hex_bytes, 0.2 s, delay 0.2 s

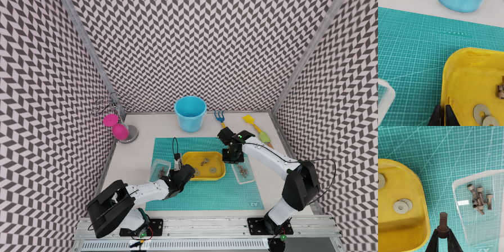R 211 770 373, 6 99 11, 99 -5 -9, 12. L -53 819 366, 5 62 78, 99 -15 6, 7. Camera 882, -1 78 63, 100 2 0

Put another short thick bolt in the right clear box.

7FC90589F7FD80C800EB7800800800800800800FA1
